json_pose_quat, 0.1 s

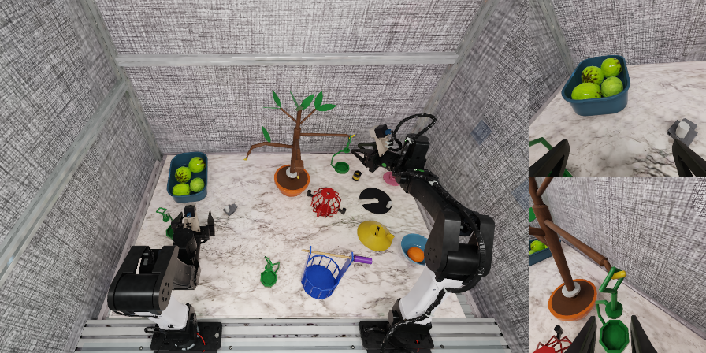R 520 -253 264, 73 64 -24, 66 -75 5, 32. L 354 320 109, 98 10 -19, 8 -99 -9, 93. Camera -123 70 887, 64 0 -77, 0 -100 -1
{"right": {"position": [0.520, -0.253, 0.264], "rotation": [0.202, -0.730, -0.292, -0.584], "gripper": 0.032}, "left": {"position": [0.354, 0.320, 0.109], "rotation": [0.062, -0.771, -0.001, -0.634], "gripper": 0.093}}

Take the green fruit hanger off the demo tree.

{"right": {"position": [0.529, -0.244, 0.259]}}
